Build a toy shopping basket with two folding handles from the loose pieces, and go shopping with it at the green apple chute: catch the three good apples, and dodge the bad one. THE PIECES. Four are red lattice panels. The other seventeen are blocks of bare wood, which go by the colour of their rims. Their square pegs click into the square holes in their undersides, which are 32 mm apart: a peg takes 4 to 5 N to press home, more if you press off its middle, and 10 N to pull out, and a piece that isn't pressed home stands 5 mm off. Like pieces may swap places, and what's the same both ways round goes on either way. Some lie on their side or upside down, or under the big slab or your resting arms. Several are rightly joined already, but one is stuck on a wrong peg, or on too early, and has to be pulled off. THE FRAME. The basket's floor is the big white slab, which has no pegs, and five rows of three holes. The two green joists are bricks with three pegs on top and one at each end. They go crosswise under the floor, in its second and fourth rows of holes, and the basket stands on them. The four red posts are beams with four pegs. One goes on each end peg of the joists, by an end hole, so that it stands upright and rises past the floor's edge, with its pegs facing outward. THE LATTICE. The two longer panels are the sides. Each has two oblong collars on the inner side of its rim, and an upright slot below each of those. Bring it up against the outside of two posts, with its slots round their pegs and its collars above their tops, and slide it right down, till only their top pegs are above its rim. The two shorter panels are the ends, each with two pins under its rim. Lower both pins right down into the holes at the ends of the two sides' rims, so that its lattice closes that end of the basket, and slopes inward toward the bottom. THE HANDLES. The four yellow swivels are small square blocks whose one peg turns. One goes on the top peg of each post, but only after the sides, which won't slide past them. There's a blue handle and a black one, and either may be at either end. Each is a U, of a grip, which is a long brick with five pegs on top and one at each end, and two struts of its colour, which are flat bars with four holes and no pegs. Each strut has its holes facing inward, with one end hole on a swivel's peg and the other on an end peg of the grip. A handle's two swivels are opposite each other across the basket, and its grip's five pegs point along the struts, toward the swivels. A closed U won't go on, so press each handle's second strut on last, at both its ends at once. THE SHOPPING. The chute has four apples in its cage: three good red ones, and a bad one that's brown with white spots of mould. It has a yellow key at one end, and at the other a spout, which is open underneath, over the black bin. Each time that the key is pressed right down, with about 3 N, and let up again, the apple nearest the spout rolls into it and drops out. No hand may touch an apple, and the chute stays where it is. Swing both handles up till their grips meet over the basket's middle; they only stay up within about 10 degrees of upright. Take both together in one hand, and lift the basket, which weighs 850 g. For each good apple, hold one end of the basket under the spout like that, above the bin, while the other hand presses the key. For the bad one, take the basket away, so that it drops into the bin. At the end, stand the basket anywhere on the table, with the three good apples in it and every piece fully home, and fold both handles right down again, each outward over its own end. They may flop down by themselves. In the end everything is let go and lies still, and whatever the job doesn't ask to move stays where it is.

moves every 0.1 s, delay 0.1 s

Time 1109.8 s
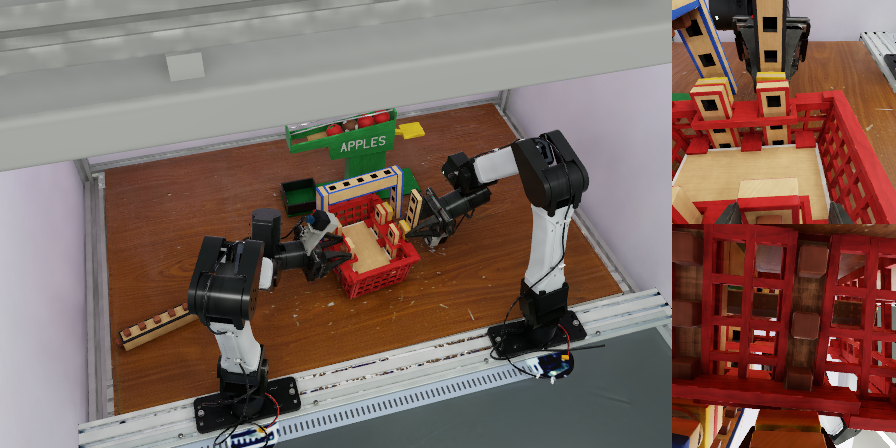C548 R543763486411526463540506408031 L510757468590523537538502408044

R500497496492500499490 L502509507496496502500
R500497496492500499490 L502509507496496502500
R500497496492500499490 L502509507496496502500
R500497496492500499490 L503508509497496502500
R500497496492500499490 L504508511497496502500
R500497496492500499490 L504508511497496502500
R500497496493500500490 L504508510496496501500
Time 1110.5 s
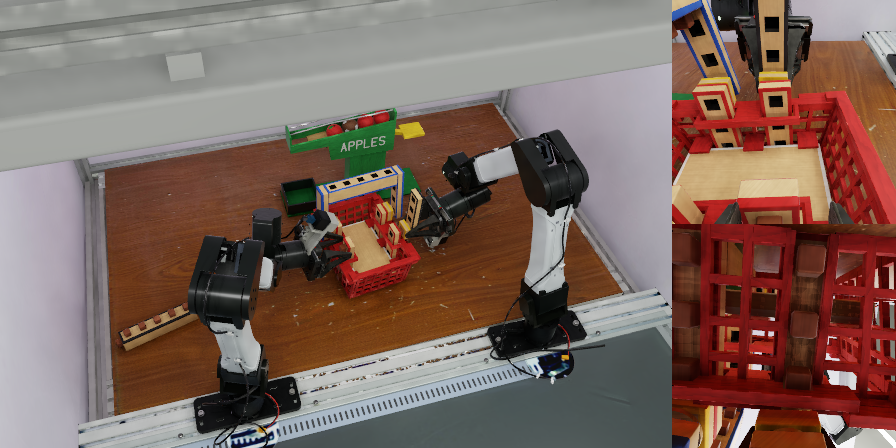C548 R543763486411526463540505408031 L510757469589523538539503408044

R499497496494500500490 L504508509496497501500
R499498496494500500490 L504508508495497501500
R499498497495500500490 L502509505495498501500
R499498497495500500490 L501509502495498502500
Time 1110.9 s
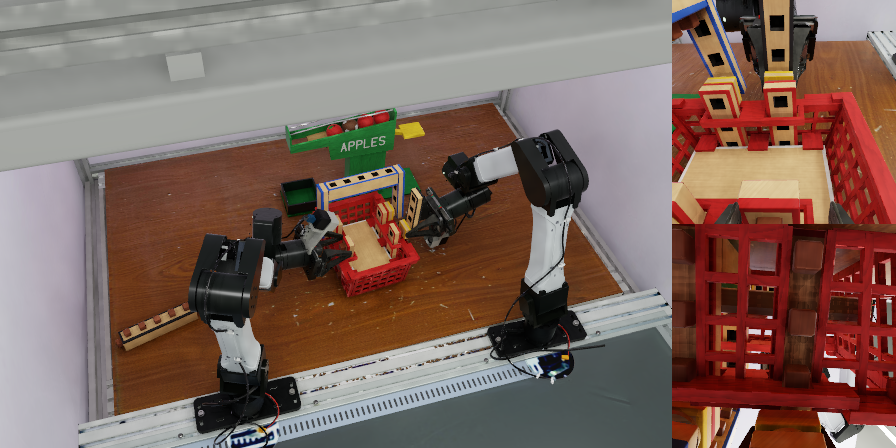C548 R543763486411526463539504408031 L510757470589523540540504408044

R499498497495500500490 L501509502495498502500
R499498497495500500490 L501510502495498502500
R499498497495500500490 L501510502495498501500
R499498497495500500490 L501509502495498501500
R499498497496500500490 L501509502495498501500
R499498497496500500490 L501510502495498502500
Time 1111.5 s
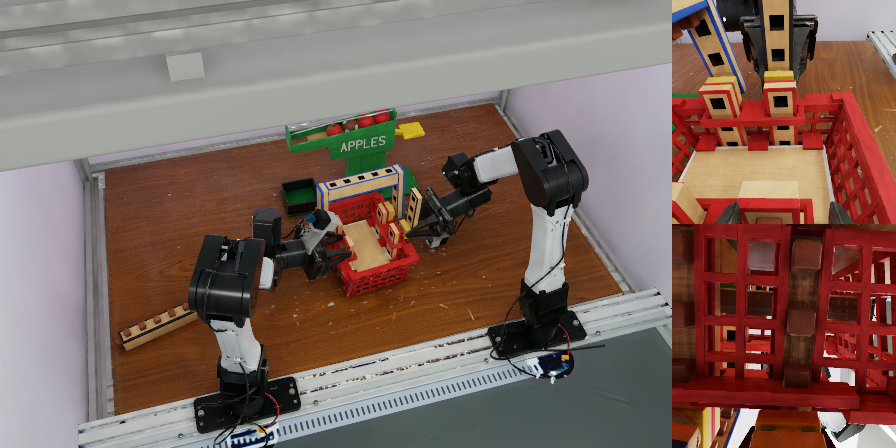C548 R543763486411525463539503408031 L510757470589523540540504408044

R499498497497500500490 L501510502495498502500
R500499497 L501509502495498501500
R500500498 L502509502495498501500
R500500498 L502509502495498501500
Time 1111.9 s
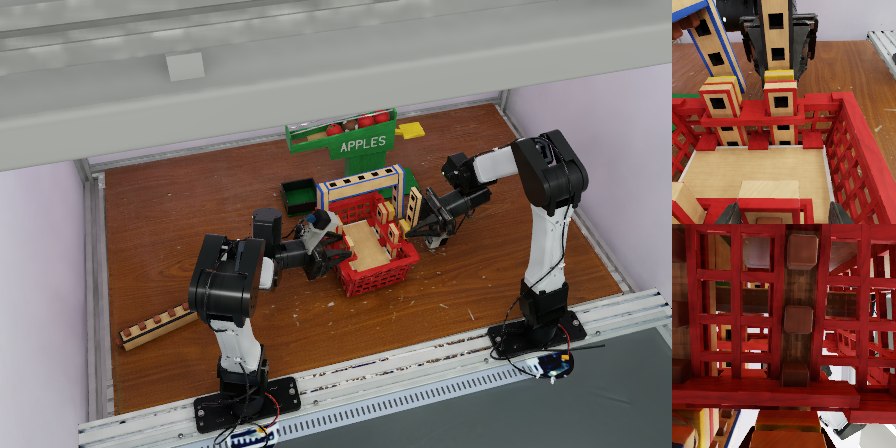C548 R543763485411525462539501408031 L510757470589523540540504408044

R500500498 L501509502495498501500
R501500498 L501509502495498501500
R501500498 L502509502495498501500
R500500498 L502509502495498501500
R500500498 L501509502495498501500
R500500498 L501509502495498501500
R501500498 L502509502495498501500
R501500498 L502509502495498501500
R500500498 L501509502495498501500
R500500498 L501509502495498501500
R500500498 L502509502495498501500
R501500498 L502509502495498501500
R501500498 L501509502495498501500
R501500498 L501509502495498501500
R500500498 L502509502495498501500
R500500498 L503510503494498502500
R500500498 L504511505493498502500
R501500498 L504511505493498502500
R501500498 L504511505493498502500
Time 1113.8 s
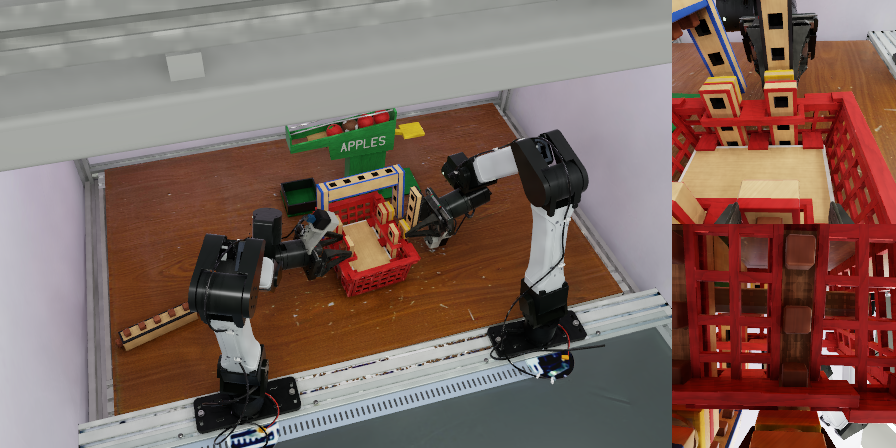C548 R543763485411525462539500408031 L510757470589523540540504408044

R501500498 L504511505493498502500
R501500498 L504511505493498502500
R500500498 L503509503494498501500
R501500498 L501509502495498501500
R501500498 L501509502495498501500
R501500498 L502509502495498501500
R501500498 L502509502495498501500
R500500498 L502509502495498501500
L502509502495498501500
L501509502495498501500
L502509501495498501500
L502509501495499501500
L502509501495499501500
L502508501495499501500
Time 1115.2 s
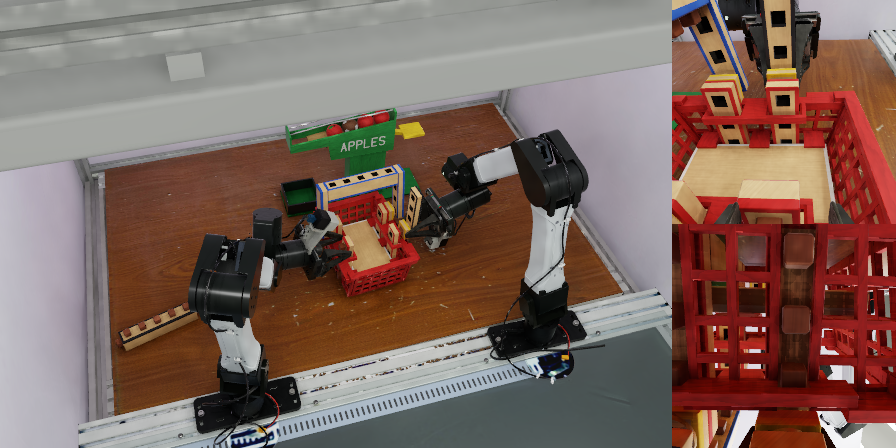C548 R543763485411524462539500408031 L510757470588524540541504409044

L502508501495499501500
L502508501495499501460
L502508501495499501460
L504508498495501500476
R501501502 L503508500495499501488
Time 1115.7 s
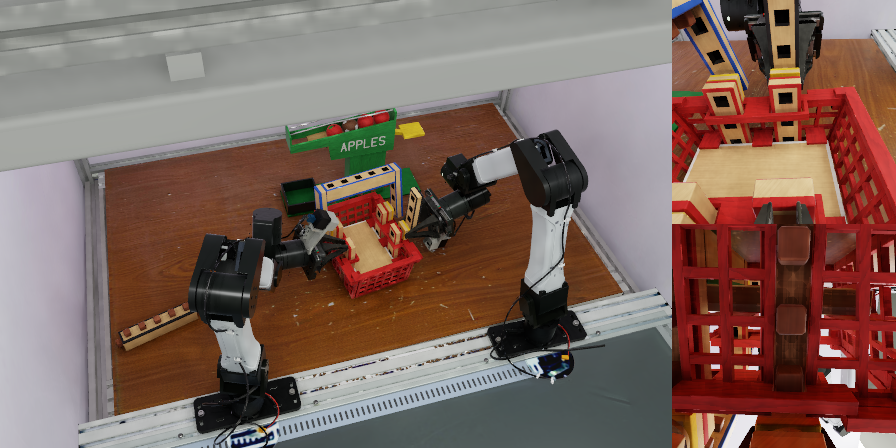C548 R542762484411523462540500408031 L510757470588524541541504409012

R502501502 L503508500495499501488
R502501502 L503508500495499501488
R502501502 L503508500495499501490
R502501502 L502508500495499501490
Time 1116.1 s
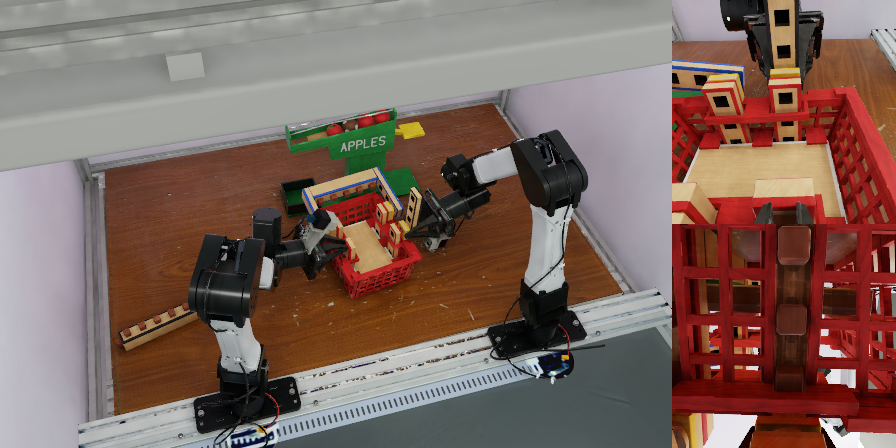C548 R542762484411523462540500408031 L510757470588524541541504409012

R502501501 L502508500495499501490
R501501502 L502508500495499501490
R501501502 L502508500495499501490
R501501502 L502508500495499501490
R501500502 L502508500495499501490
R501501502 L502508500495499501490
R501501502 L502508500495499501490
R501501502 L502508500495499501490
R501501502 L502508500495499501490
R501501502 L502508500495499501490
R501500502 L502508500495499501490
R501500502 L502508500495499501490
R501500502 L502508500495499501490
R501501502 L502508500495499501490
R501501502 L502508500495499501490
R501500502 L502508500495499501490
R501500502 L502508500495499501490
R501500502 L502508500495499501490
R501501502 L502508500495499501490
R501500502 L502508500495499501490
R501500501 L502508500495499501490
R501500502 L502508500495499501490
R501501502 L502508500495499501490
R496498497499498500490 L503505500497500500490
R492496493499497501490 L504502500498501500490
R490495491498496501490 L505501500499501500490
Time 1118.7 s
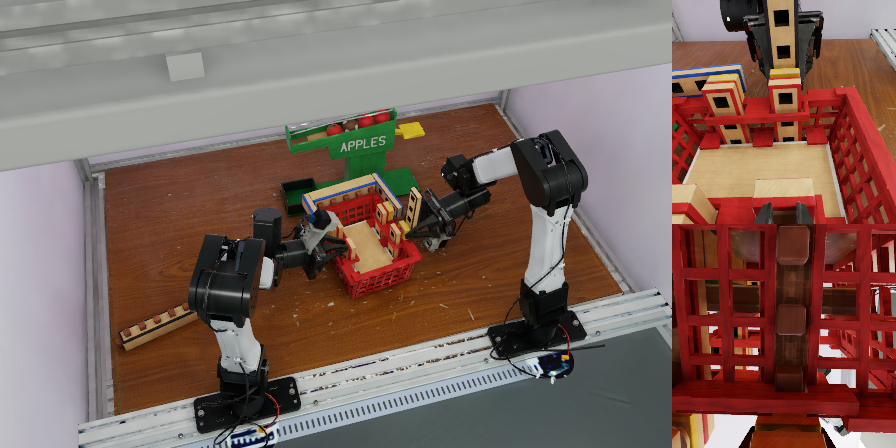C548 R542762484411523461540500408031 L510757470588524541541504409012

R488494489498495502490 L505499500500502500490
R490494490498496502490 L505499500
R492494491499496501490 L506496500502502499490
R492494491500496500490 L507493500503503499490
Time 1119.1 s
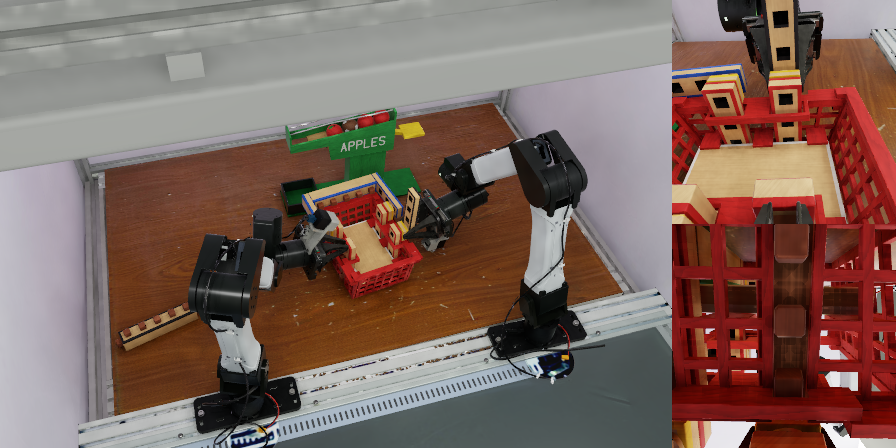C548 R541762484411523460540499409031 L510757470588524541541504409012

R492493491500496500490 L508490500505504499490
R492493491500496500490 L508490500505504499490
R493494491499498502490 L508490500504503499490
R493494491498499504490 L508490501504503499490
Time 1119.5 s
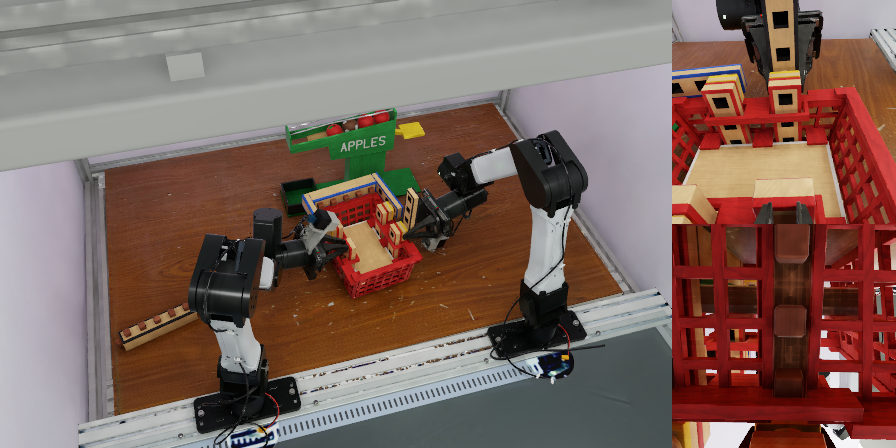C548 R541762483412525460541499409031 L510757470588524541541504409012

R493495491497498506490 L508490501504503499490
R493495492496495507490 L507490501504503499490
R493494492497493505490 L507490501504503499490
R493494492498492504490 L508490500504503499490
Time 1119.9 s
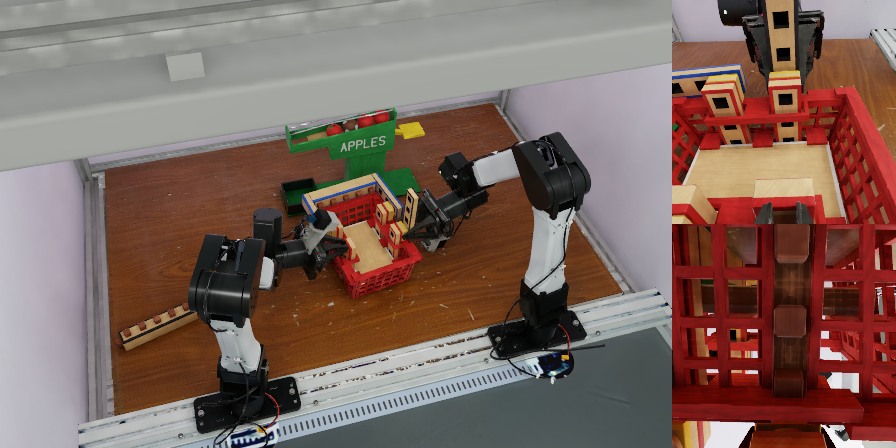C548 R541762483411525461540499408031 L510757470588524541541504409012

R493494492498494504490 L508491500504503499490
R493494492498497504490 L507491501504503499490
R493494491498498504490 L508491500504503499490
R493494491498498504490 L508491500504503499490
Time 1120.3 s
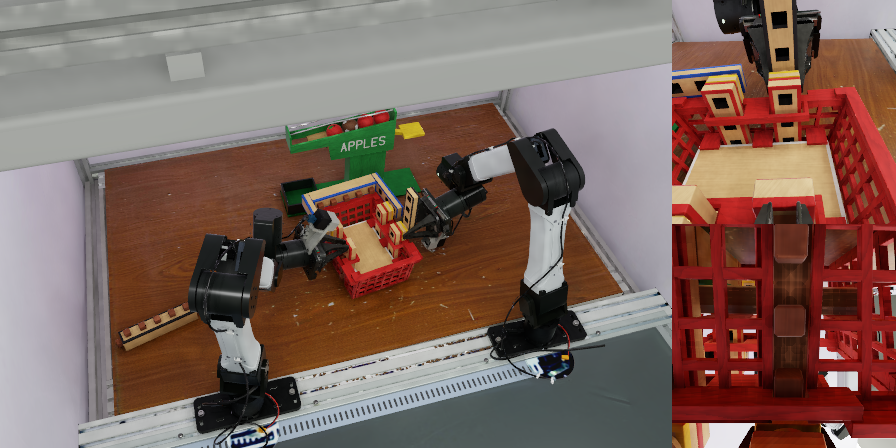C548 R541762484412525459542498409031 L510757470588524541541504409012

R493494492498498504490 L507490501504503499490
R493494492498497504490 L507491501504503499490
R493494492498497504490 L508491501504503499490
R493494492498497504490 L508491500504503499490
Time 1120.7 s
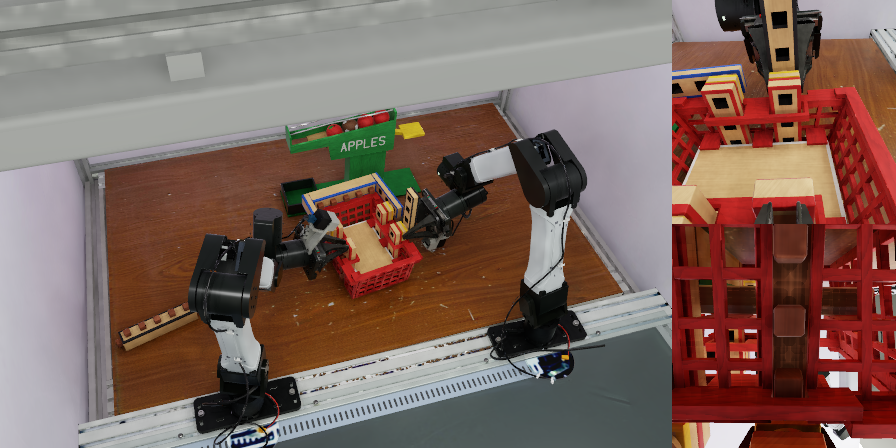C548 R541762484412525460541498409031 L510757470588524541541504409012

R493494492498497504490 L507491500504503499490
R493494492498497504490 L507491500504503499490
R495496494499498503490 L505493500503502499490
R497498497499499502490 L504496500502502499490
R498499498499499501490 L502498500501501500490
R500500500499500500490 L501500500500500500490
R501502502500501499490 L499502500499499500490
R503503504 L497504500498499501490
R503503504 L497505500
R502503504 L498505500
R502503503 L498504500
R501503503 L498504500
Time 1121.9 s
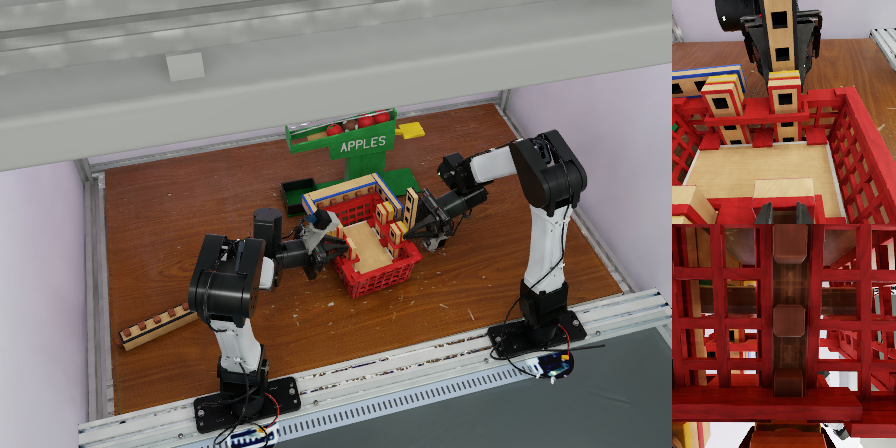C548 R541762484412525460541498409031 L510757470588524541541505409012

R501503503 L498504500
R501503503 L498504500
R502503504 L498504500
R502503504 L498504500
R502503504 L498504500
R501503503 L498504500
R501503503 L498504500
R501503503 L498504500
R501503503 L498504500
R501503503 L498504500
R501503504 L498504500
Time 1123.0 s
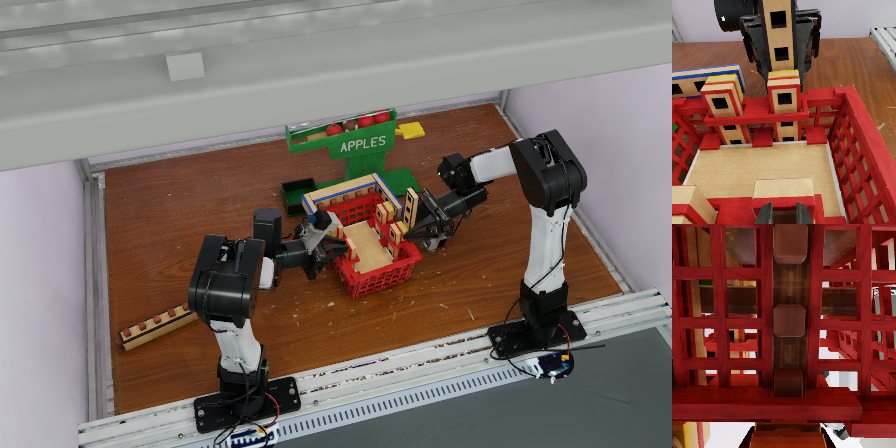C548 R541762484412525460541498409031 L510757470588524540540505409012

R502503504 L499504500
R502503504 L499504500
R501503503 L500503500
R501503503 L500503500
R501503503 L500503500
R501503504 L499504500
R501503504 L499504500
R501503503 L499503500
R501503504 L500503500
R501503504 L500503500
R502503504 L500503500
R500501502500501499508 L500501500499500500508
R499499501499500500500 L500499501500500500500
R500499501
R500499502
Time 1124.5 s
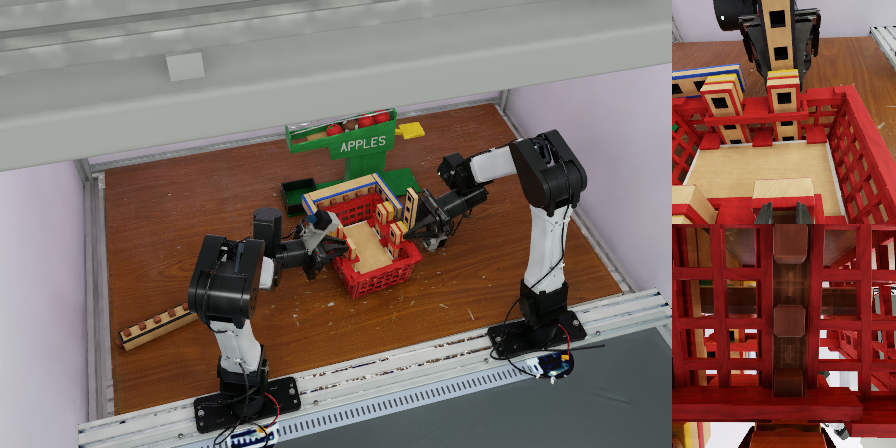C548 R541762484412525460541498409031 L510757470588524540540506409012

R500499502
R500499502
R500499502
R500499502
R500499502
hold
R500499502
R500499502
R500499502
hold
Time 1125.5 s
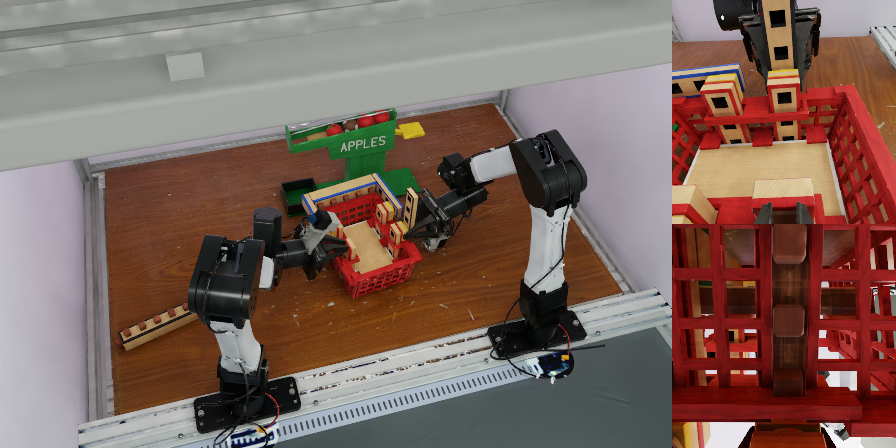C548 R541762484412526460541498409031 L510757470588524540540505409012

hold
hold
hold
hold
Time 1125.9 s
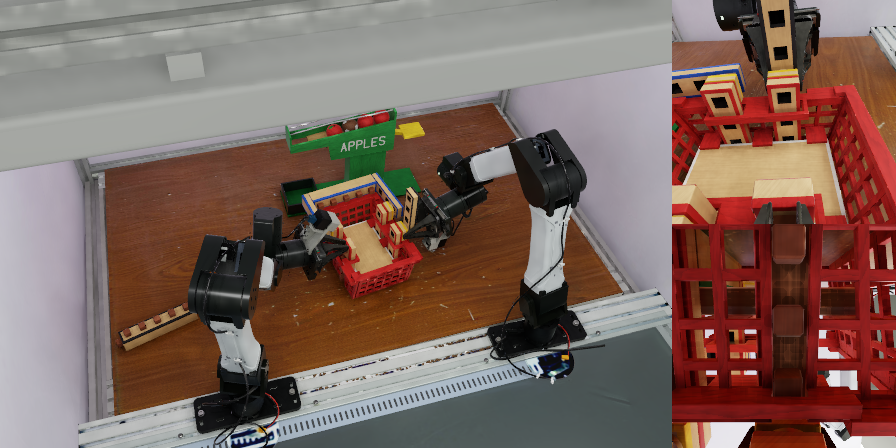C548 R541762484412526460541497409031 L510757470588524540540505409012

R496496495501498502500 L502497500501501499500
R492493491501496504500 L503495500502501499500
R491492489501496505500 L504494500503502499500
R490491488501495505500 L504493501503502499500
R490491488501495504500 L506491501505503499500
R490490488502495502500 L508488501506504499500
R490490488502496502500 L508487501507504499500
R491491488502498503500 L508487501507504499500
R492492488501500505500 L508487501507504499500
R492493488500497508500 L508487501507504499500
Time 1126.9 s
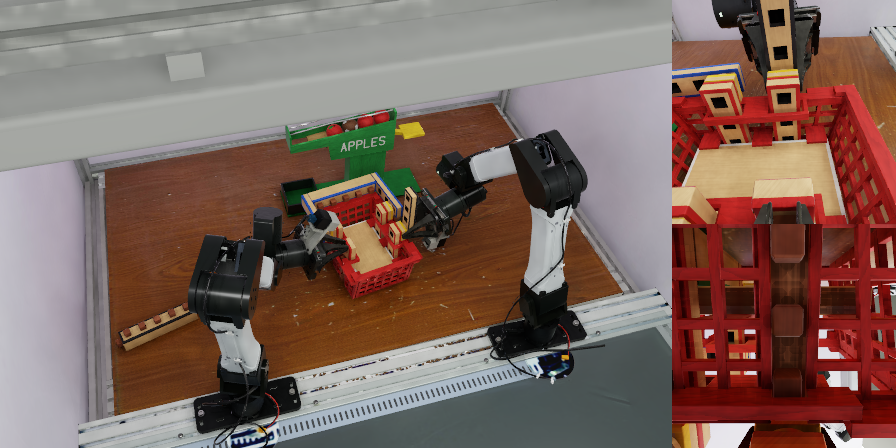C548 R541762483412526460541497409031 L510757470588525540540505409012

R492493490499494509500 L508487501507504499500
R491492490499491507500 L508488501507504499500
R491491490500490505500 L508488501507504499500
R492491489501493505500 L508488501507504499500
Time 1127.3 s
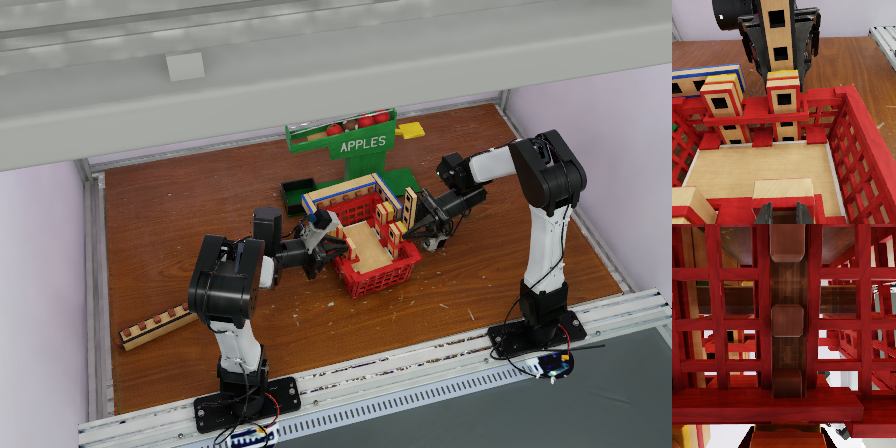C548 R541762484412525459542496409031 L510757470588525540540505409012

R493492487502497505500 L508488500507504499500
R493492487502498505500 L508488500507504499500
R493492487501498505500 L508488501507503499500
R492492488501497504500 L508488501507503499500
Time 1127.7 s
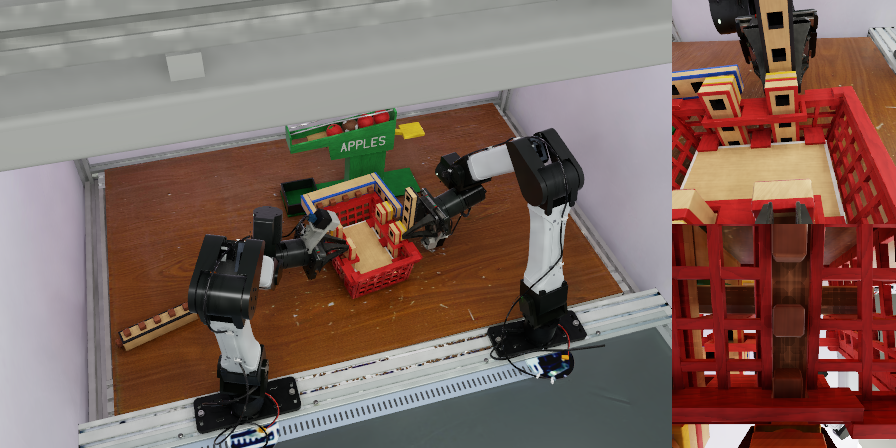C548 R541762484413525458542497409031 L510757470588524540540505408012

R492492488501496504500 L508489501507503499500
R493492487501496504500 L507489501507503499500
R493492487501496505500 L507488501507503499500
R492492488501496505500 L508488501507503499500
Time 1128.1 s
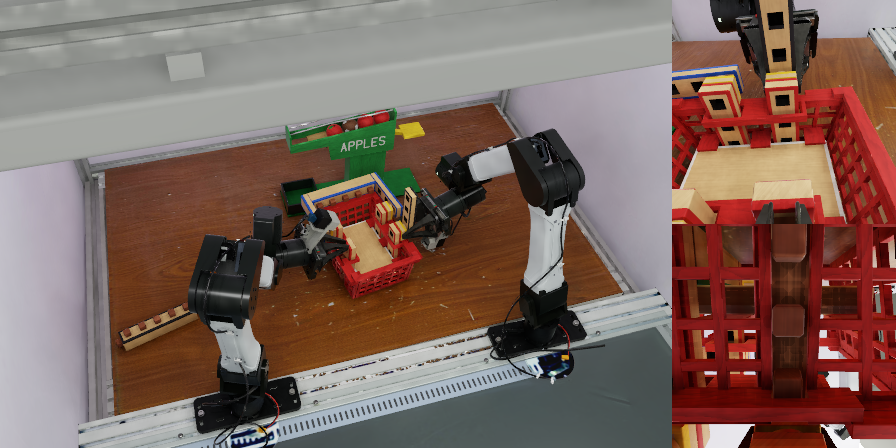C548 R540762484412525459542497409031 L510757470588524540540504408011

R492492488501496505500 L508489501507503499500
R495494491501497503500 L505492501505502499500
R497496494501498502500 L504494501504502500500
R498497496501499502500 L502496500503501500500
R498498497 L502497500
R499499499501500501500 L501499500502500500500
R500500501501500500500 L500501500500500500500
R501502503501501499500 L498503500499499501500
R502503504 L497505500
R502503504 L498504500
R501503502 L499504499
R501503502 L499504499
R501503502 L499504499
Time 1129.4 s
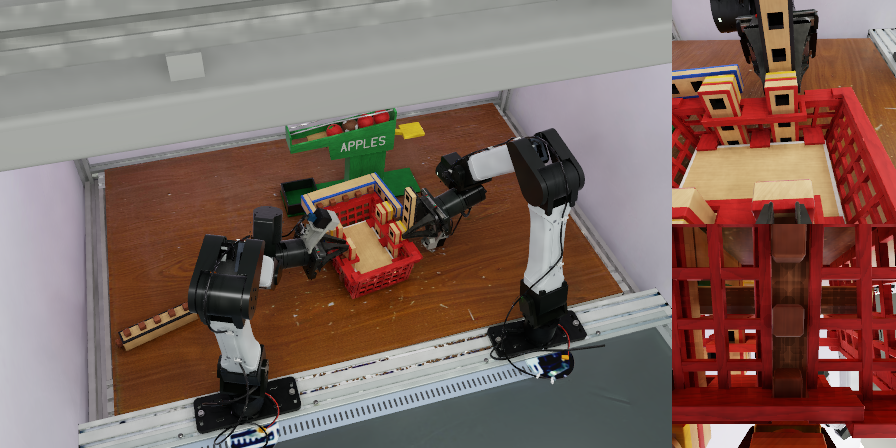C548 R541762484413525459542497409031 L510757470589524540540504408011

R501503502 L499504499
R501503502 L499504499
R501503502 L499504499
R501503502 L499504499
R501503502 L499504499
R501502502 L499504499
R500502502 L499504499
R500502502 L500504499
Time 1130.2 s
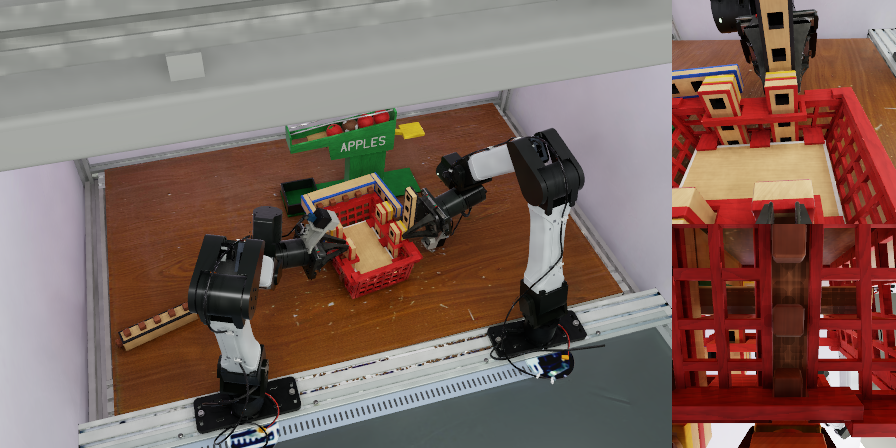C548 R541762484412525459542497409031 L510757470589524540540503408011

R500502502 L500504499
R500502502 L499504499
R500502502 L499504500
R500502502 L499504499
R500502502 L499504499
R500502501 L499504499
R500502501 L499504499
R500502501 L500504499
R501502501 L500504499
R501502501 L499504499
R501502501 L499504500
R500502501 L499504499
R500502501 L500504499
R500500501500500499500 L500501500
R499498501499500500500 L500498501500500500500
R499499501 L499498501
R499499501 L499498501
R495496494500497501500 L502496501502501500500
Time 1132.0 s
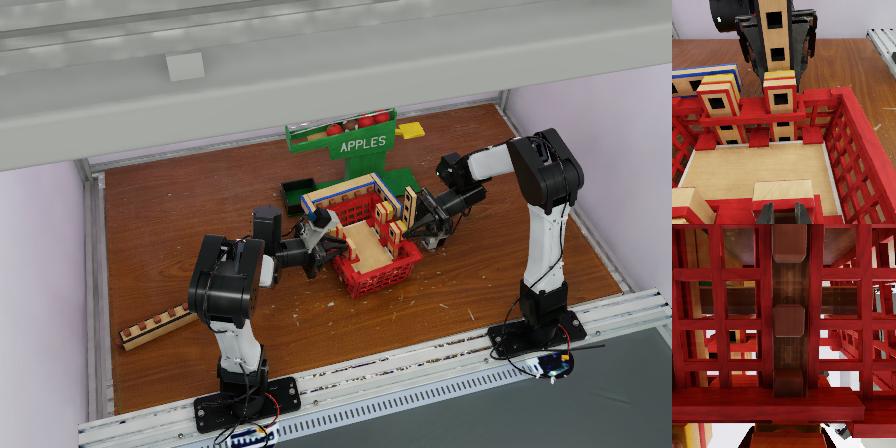C548 R541762484412525459542497409031 L510757470589525539540503408011

R491494489500495502500 L503494501503501499500
R489492486500494503500 L504493501504502499500
R489492485500494503500 L504492501505502499500
R489491485501494502500 L506489502507503499500
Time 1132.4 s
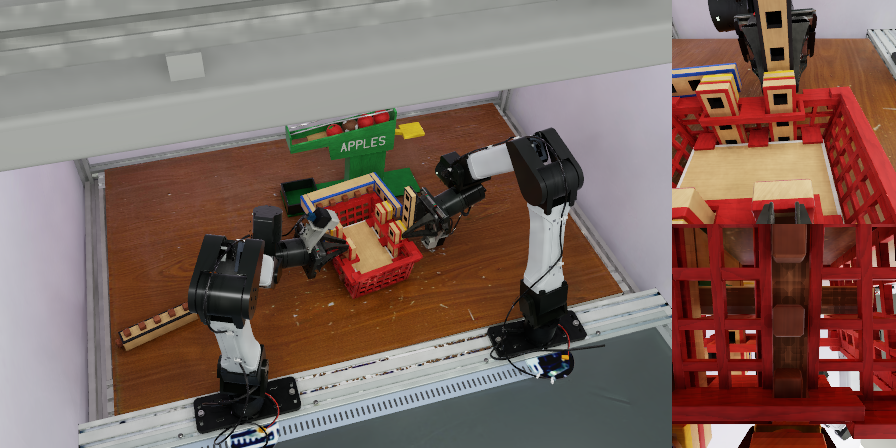C548 R540762484413526458542497409031 L510757470589525539540502408011

R489491485502494500500 L508487502508503499500
R489491485502494500500 L508486502508504499500
R490492485501497502500 L508487502508504499500
R492493484499500505500 L508487502508504499500
